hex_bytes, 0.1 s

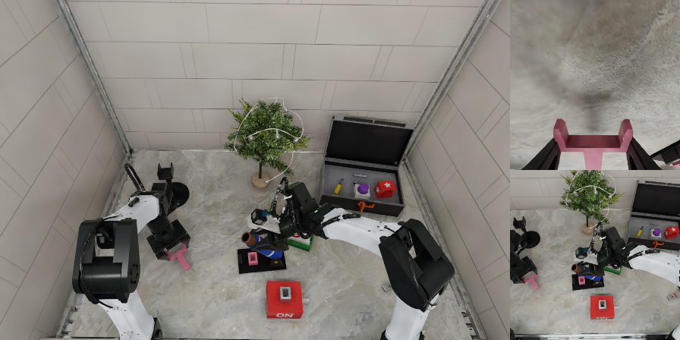R 6 788 400, -85 52 -12, 13 -3 -99, 43. L -233 877 409, 15 99 -7, 80 -8 60, 62. Camera 922, 1 76 65, 100 -1 0

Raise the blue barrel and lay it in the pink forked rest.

7FE8028077FE8077F69427B388E7DD70182291085F
